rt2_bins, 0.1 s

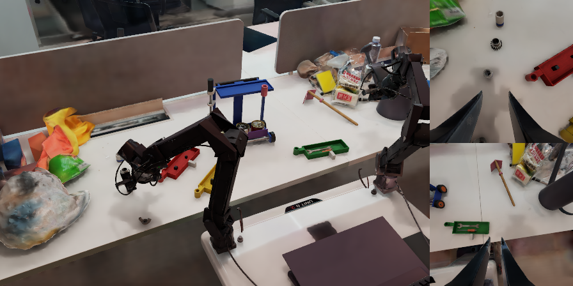R 214 -380 226, 56 -6 -82, -11 -99 0, 17. L 295 469 70, 59 7 -80, 14 -99 2, 43. Camera -663 619 930, 73 -32 -60, -40 -92 0

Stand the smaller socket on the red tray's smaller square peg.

0 128 128 128 128 128 128 208 128 132 128 129 128 125 127
